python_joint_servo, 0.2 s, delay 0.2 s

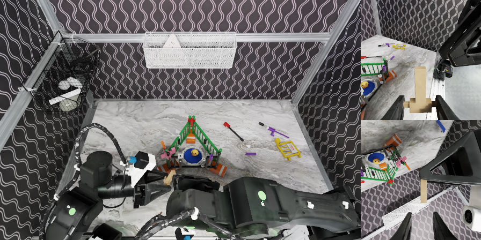R joints 93 97 119 -79 44 -97, 102 59 375, 67 44 -60, -12 86 49, 29. L joints -25 34 48 -37 51 6, 118 104 318, 20 -95 -25, -95 -25 20, 43. Camera -125 56 891, 63 1 -78, 0 -100 -1
right.servo_j([1.618, 1.686, 2.079, -1.375, 0.759, -1.694])
right.gripper.move(0.029)
left.servo_j([-0.433, 0.597, 0.839, -0.642, 0.893, 0.106])
left.gripper.move(0.043)

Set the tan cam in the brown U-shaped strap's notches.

right.servo_j([1.594, 1.686, 2.007, -1.243, 0.738, -1.746])
right.gripper.move(0.030)
left.servo_j([-0.426, 0.598, 0.837, -0.650, 0.894, 0.111])
left.gripper.move(0.033)
